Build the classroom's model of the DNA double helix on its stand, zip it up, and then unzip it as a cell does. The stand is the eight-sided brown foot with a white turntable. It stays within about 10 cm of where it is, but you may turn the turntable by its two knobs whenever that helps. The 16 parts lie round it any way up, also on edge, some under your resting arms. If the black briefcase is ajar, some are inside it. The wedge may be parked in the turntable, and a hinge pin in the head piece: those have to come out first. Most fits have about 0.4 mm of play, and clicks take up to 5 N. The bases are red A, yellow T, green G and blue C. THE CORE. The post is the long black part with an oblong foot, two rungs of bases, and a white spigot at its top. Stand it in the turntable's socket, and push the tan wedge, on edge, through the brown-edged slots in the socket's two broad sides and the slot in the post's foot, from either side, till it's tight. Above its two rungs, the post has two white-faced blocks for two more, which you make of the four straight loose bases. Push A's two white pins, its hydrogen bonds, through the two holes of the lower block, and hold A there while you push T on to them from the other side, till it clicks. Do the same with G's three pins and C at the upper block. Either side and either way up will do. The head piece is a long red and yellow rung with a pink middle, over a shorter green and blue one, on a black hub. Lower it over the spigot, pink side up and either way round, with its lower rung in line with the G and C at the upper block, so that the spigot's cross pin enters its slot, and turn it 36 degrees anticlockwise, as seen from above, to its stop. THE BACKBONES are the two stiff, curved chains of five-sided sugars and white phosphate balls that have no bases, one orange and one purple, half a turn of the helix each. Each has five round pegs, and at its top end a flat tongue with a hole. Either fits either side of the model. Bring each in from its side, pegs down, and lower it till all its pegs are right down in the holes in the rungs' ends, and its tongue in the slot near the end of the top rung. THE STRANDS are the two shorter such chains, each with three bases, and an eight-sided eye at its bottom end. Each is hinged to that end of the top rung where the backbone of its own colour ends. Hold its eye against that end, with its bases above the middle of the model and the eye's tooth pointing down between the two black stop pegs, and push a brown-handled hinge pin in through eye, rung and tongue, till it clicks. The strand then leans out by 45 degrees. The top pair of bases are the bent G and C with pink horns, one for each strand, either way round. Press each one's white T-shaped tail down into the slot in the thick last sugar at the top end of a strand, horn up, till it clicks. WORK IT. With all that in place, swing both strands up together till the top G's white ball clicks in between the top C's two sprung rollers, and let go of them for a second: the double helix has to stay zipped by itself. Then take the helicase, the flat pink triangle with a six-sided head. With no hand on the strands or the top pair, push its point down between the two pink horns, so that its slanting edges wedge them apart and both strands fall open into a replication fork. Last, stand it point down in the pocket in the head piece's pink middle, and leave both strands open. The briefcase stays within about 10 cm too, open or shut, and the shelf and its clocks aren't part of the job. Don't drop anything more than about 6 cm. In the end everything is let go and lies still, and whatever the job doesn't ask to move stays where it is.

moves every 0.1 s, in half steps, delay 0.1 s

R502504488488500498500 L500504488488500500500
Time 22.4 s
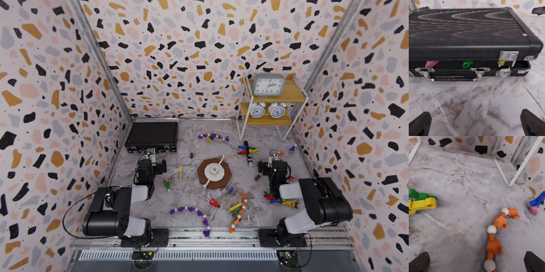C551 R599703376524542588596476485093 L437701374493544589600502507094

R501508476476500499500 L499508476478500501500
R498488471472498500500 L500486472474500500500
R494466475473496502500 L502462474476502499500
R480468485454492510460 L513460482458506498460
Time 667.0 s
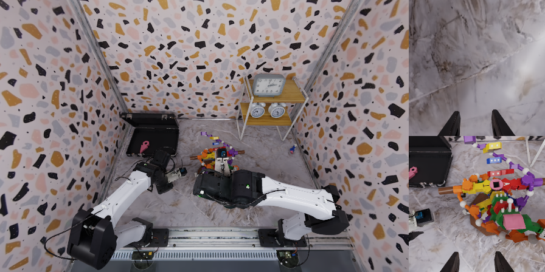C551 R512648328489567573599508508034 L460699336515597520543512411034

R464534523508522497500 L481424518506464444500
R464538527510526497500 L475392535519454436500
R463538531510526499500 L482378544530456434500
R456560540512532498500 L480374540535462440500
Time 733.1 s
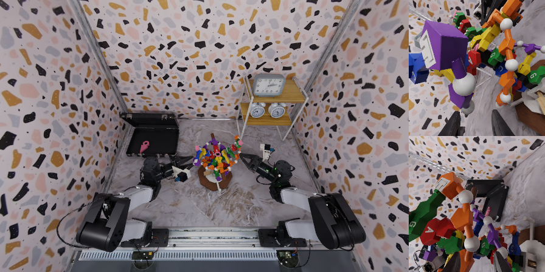C551 R547670363422501563527591531032 L491671354589504545522584450034

R489482521506504501500 L516478514506500499500
R491482521506504501500 L514480514506500499500
R496482516506502501500 L508482511
R502486514506504501500 L505486511
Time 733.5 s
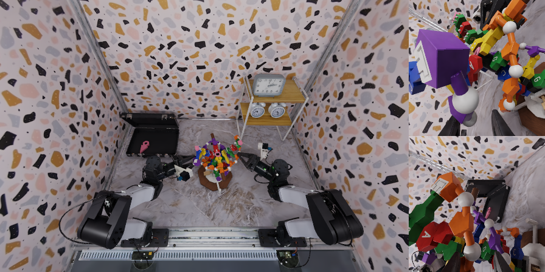C551 R545670364422501563527591532032 L494670355590503544521585451034

R503486510 L501486508
R503486510 L501486508
R503486510 L501486508
R503488510 L501486508
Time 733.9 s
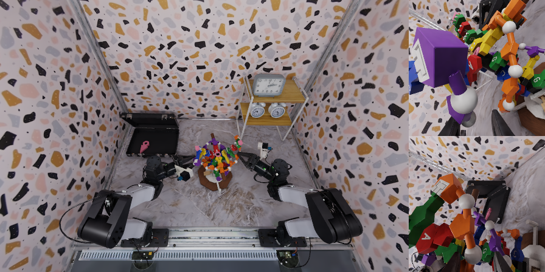C551 R545670365422500563527591532032 L494670355590503544521585451034

R501490508 L501488506
R501496504 L501492504
L500496502
hold
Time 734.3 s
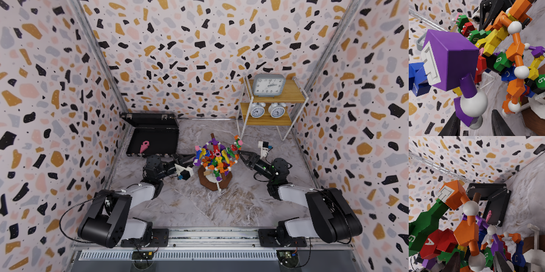C551 R545668366423499564527590533032 L494669356589502545522585453034

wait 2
R500500500500500500495 L500498500500502500495
R500500500500500500495 L500498500500502500495
R500500500500500500495 L500500500500500500495
R500500500500500500495 L500502500500500500495
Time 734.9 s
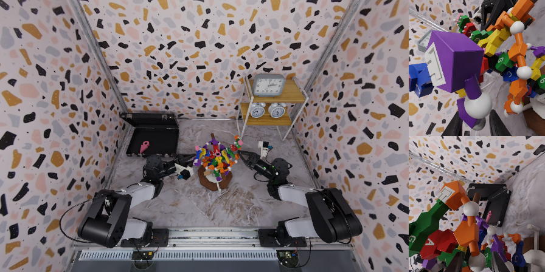C551 R545668366423499564527590534028 L494668356589502545522586453029

R500500500500500500495 L498502500500500500495
R500500500500500500495 L500502500500500500495
R500500500500500500495 L500502500500500500495
R500500500500500500495 L500500498500500500495
